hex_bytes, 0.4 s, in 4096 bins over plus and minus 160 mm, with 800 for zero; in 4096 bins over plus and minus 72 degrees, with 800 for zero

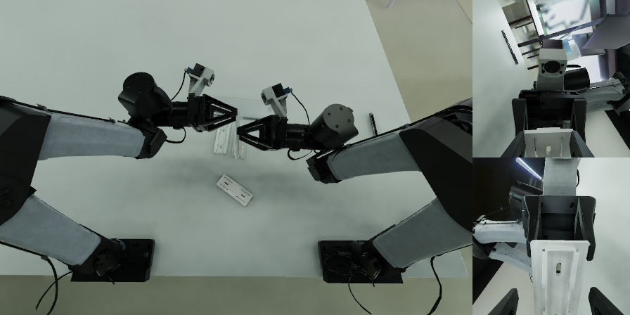R 10 388 210, -100 -6 3, -4 94 33, 65. L -12 377 253, 100 1 0, 1 -95 -31, 40. Camera 564, 0 93 36, 100 0 0

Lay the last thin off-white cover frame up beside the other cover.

7FF8198007FE801811B537FC8108037FD7F97FEB43
